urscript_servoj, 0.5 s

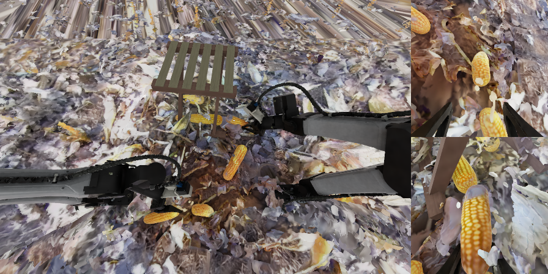R joints 18 88 37 -2 -31 -28, 300 -200 61, 33 65 -68, 85 -52 -8, 36. L joints -82 68 29 -9 22 1, -21 82 83, -29 -66 -70, -95 14 27, 68. Camera -34 -1 621, 44 -1 -90, -1 -100 1
servoj([0.3136, 1.5297, 0.6503, -0.0368, -0.5453, -0.4872]) # right
rq_move(157) # right
servoj([-1.4285, 1.1891, 0.5054, -0.1627, 0.3868, 0.0232]) # left
rq_move(70) # left

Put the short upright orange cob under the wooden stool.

servoj([0.2692, 1.6633, 0.7616, 0.0791, -0.7062, -0.5842]) # right
rq_move(255) # right
servoj([-1.5505, 1.2589, 0.4826, -0.0086, 0.2647, -0.1087]) # left
rq_move(68) # left
